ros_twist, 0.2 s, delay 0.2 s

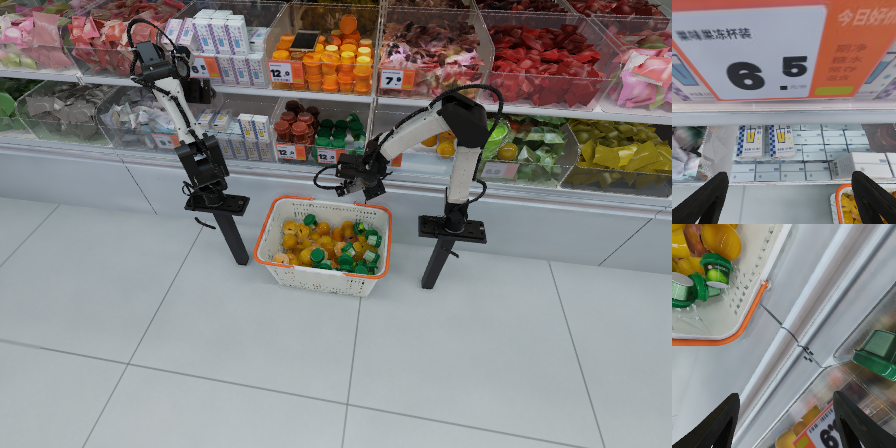R 123 -117 437, 62 2 -78, 67 50 55, 74. L 192 442 686, 83 -2 -55, -2 -100 1, 94. Camera -677 -130 1198, 62 10 -78, 15 -99 -1

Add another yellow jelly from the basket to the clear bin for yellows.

right_twist: {linear: {x: -0.015, y: 0.067, z: -0.133}, angular: {x: -0.20, y: 0.24, z: 0.28}}
right_gripper: {position: 0.075}
left_twist: {linear: {x: 0.000, y: 0.000, z: 0.000}, angular: {x: 0.00, y: 0.00, z: 0.00}}
left_gripper: {position: 0.094}
